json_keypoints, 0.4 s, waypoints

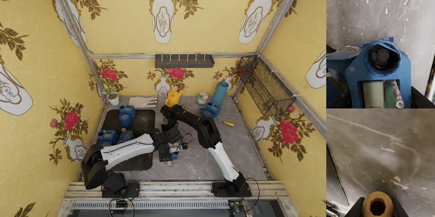R 317 52 34, -30 29 -91, 12 -93 -34, 32. L 168 49 143, 20 -17 -97, -98 -9 -19, 68. Camera -138 65 883, 65 1 -76, 0 -100 -1
{"right": {"points": [353.0, 17.5, 143.5, 314.2, 76.5, 43.1, 320.2, 28.3, 25.7]}, "left": {"points": [144.2, 69.0, 259.2, 125.3, 45.1, 135.0, 211.5, 52.7, 151.7]}}

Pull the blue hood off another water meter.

{"right": {"points": [355.8, 14.2, 143.6, 317.9, 66.1, 40.7, 322.1, 32.2, 28.4]}, "left": {"points": [141.4, 70.3, 278.4, 134.7, 43.1, 156.6, 202.7, 49.2, 171.5]}}
